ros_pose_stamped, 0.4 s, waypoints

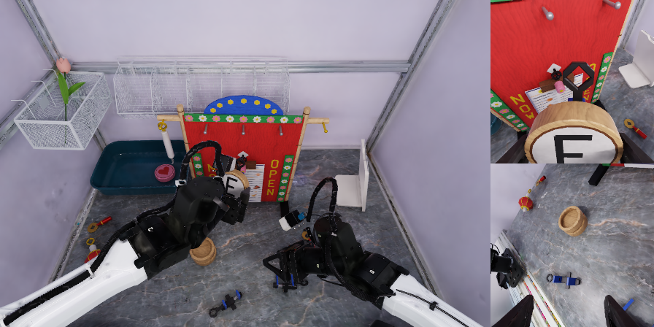R 195 -75 174, 31 75 -58, 52 -64 -56, 61. L 314 29 319, 84 -40 -38, -43 -90 0, 77. Camera -57 18 817, 66 -4 -75, -3 -100 2
right_pose: {position: {x: 0.1947, y: -0.0749, z: 0.1740}, orientation: {x: -0.869, y: -0.189, z: -0.259, w: 0.378}}
right_gripper: {position: 0.0611}
left_pose: {position: {x: 0.3142, y: 0.0293, z: 0.3189}, orientation: {x: 0.810, y: -0.183, z: 0.543, w: 0.122}}
left_gripper: {position: 0.0773}

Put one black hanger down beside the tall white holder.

right_pose: {position: {x: 0.1985, y: -0.1091, z: 0.1369}, orientation: {x: -0.975, y: -0.064, z: -0.023, w: 0.211}}
right_gripper: {position: 0.0624}
left_pose: {position: {x: 0.3668, y: 0.0150, z: 0.3339}, orientation: {x: 0.693, y: 0.025, z: 0.719, w: 0.050}}
left_gripper: {position: 0.0637}
